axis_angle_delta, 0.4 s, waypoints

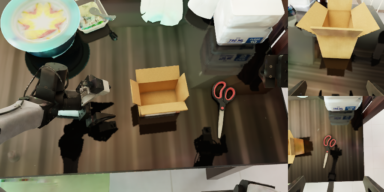R 273 -359 301, 45 -1 -89, -4 -100 0, 91. L 308 57 74, 12 -88 -46, -99 -14 1, 92. Camera -4 -4 858, 38 -5 -92, -6 -100 4

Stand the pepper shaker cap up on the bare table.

right gripper: 9.2
left position: -0.9 5.4 1.1; rotation: 0.95 0.09 -0.31 19.8; gripper: 5.6
